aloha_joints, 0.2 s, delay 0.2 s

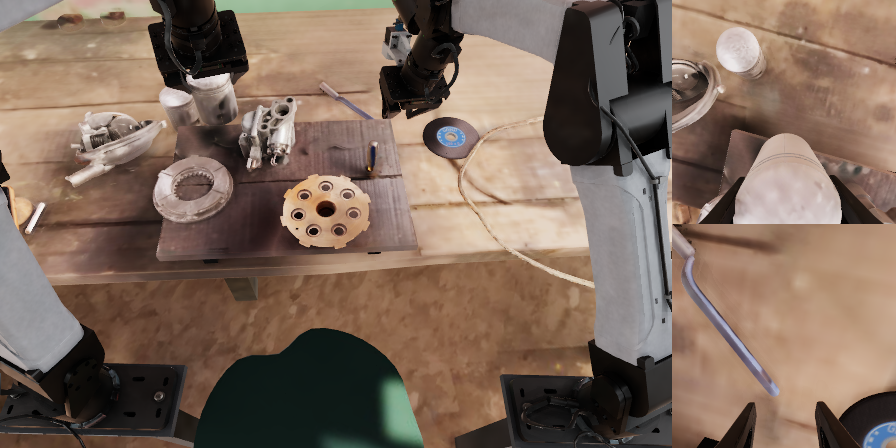R joints 23 136 116 -56 -6 7, 473 -89 42, 19 19 -96, 29 -95 -13, 44. L joints -23 105 99 -69 -15 -42, 384 193 178, 33 14 -94, 35 -94 -1, 57. Camera -85 6 559, 53 1 -85, 3 -100 0
[-0.407, 1.834, 1.728, -1.210, -0.255, -0.730, 0.61, 0.405, 2.377, 2.032, -0.974, -0.100, 0.130, 0.46]

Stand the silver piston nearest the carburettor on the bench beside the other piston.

[-0.399, 1.841, 1.739, -1.201, -0.251, -0.714, 0.45, 0.377, 2.262, 1.932, -1.098, -0.037, 0.457, 0.47]
